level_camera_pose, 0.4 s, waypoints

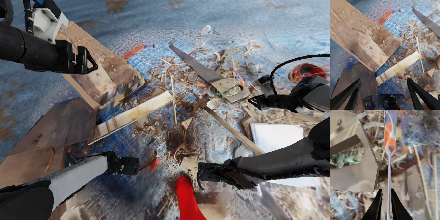R 438 534 264, -17 85 49, 95 2 31, 20. L -260 248 242, 2 87 49, 100 2 -7, 93. Camera 554, -3 93 37, 100 3 0
R610633316483585549595502531020 L435562310502587549600502493093

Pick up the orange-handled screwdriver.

R611635317485586549596500529020
